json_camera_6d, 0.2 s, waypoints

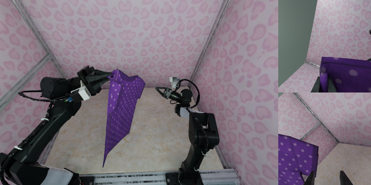R 123 -26 770, -89 -41 21, 26 -6 96, 38. L -108 -59 417, 95 -18 -26, 30 80 52, 11. Camera 832, -2 -67 -74
{"right": {"position": [0.123, -0.026, 0.770], "rotation": [0.386, -0.908, -0.164, 0.256, -0.065, 0.964], "gripper": 0.038}, "left": {"position": [-0.108, -0.059, 0.417], "rotation": [-0.116, 0.571, -0.813, 0.300, 0.800, 0.519], "gripper": 0.011}}

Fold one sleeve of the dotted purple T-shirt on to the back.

{"right": {"position": [0.114, -0.030, 0.774], "rotation": [0.397, -0.910, -0.119, 0.190, -0.045, 0.981], "gripper": 0.037}, "left": {"position": [-0.102, -0.061, 0.447], "rotation": [-0.163, 0.481, -0.861, 0.298, 0.856, 0.422], "gripper": 0.000}}
